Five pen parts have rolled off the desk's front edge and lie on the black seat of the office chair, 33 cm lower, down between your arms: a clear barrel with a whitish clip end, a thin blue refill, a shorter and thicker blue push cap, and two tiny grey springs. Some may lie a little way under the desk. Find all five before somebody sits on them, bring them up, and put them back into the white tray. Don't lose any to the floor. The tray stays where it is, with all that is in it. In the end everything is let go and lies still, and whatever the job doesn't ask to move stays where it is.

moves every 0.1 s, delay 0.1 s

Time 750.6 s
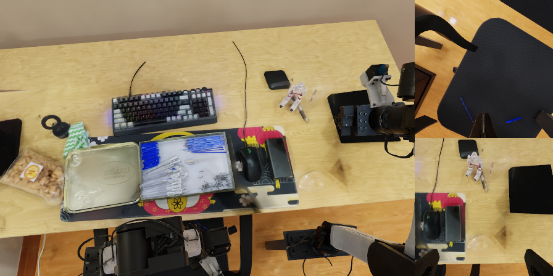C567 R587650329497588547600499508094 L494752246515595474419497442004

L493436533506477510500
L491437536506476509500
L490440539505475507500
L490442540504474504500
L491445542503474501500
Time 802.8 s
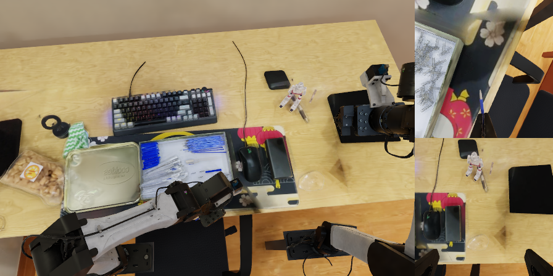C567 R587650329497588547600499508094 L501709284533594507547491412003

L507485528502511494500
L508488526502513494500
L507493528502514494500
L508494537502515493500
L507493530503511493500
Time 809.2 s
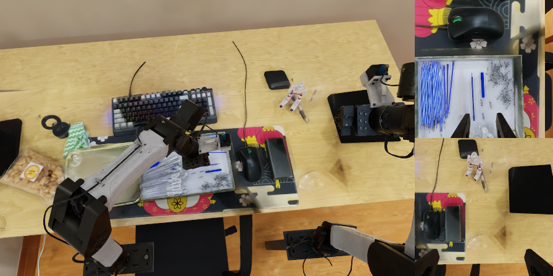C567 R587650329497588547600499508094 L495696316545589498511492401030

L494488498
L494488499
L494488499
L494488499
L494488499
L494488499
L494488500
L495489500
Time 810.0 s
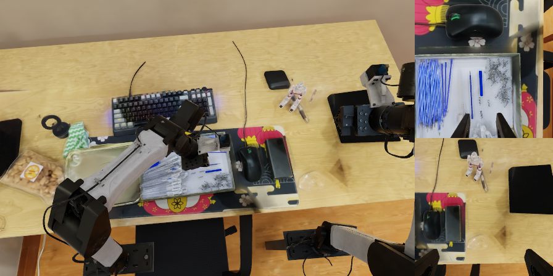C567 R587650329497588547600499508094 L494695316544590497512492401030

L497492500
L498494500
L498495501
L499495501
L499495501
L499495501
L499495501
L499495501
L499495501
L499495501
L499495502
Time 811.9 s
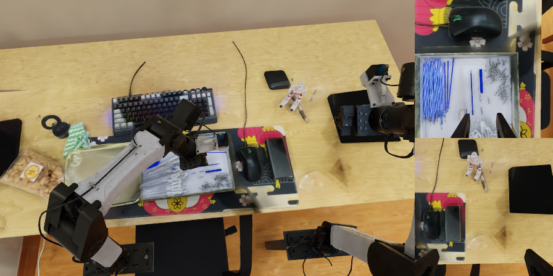C567 R587650329497588547600499508094 L493693316544590499512493401030

hold
hold
hold
hold
hold
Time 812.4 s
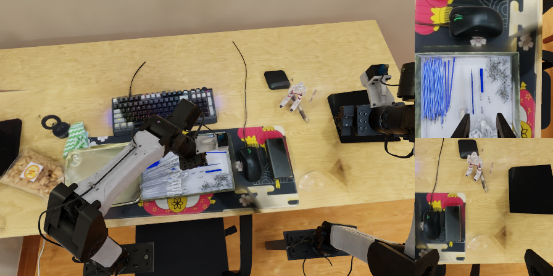C567 R587650329497588547600499508094 L493693316544590499512493401030

hold
hold
hold
hold
hold
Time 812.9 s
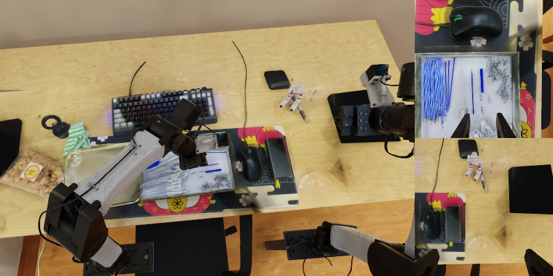C567 R587650329497588547600499508094 L493693316544590499512493401030

done
